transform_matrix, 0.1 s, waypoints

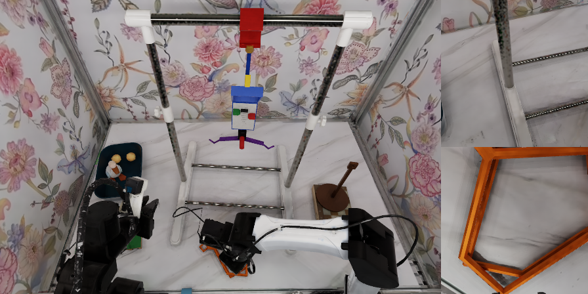R 119 8 73, 12 -1 -99, 72 -68 9, 25. L 207 243 255, 85 -31 -43, -34 -94 0, 26. Camera -129 59 887, 64 0 -77, -1 -100 0
right matrix: 0.680 0.723 0.119 0.119 0.729 -0.685 -0.006 0.008 0.077 0.091 -0.993 0.073; gripper: 0.025
left matrix: 0.407 -0.339 0.848 0.207 -0.144 -0.941 -0.307 0.243 0.902 0.003 -0.431 0.255; gripper: 0.026

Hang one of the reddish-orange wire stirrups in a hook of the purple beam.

right matrix: 0.415 0.909 0.036 0.103 0.908 -0.412 -0.081 0.010 -0.059 0.067 -0.996 0.068; gripper: 0.026
left matrix: 0.401 -0.337 0.852 0.207 -0.141 -0.942 -0.306 0.243 0.905 0.002 -0.425 0.255
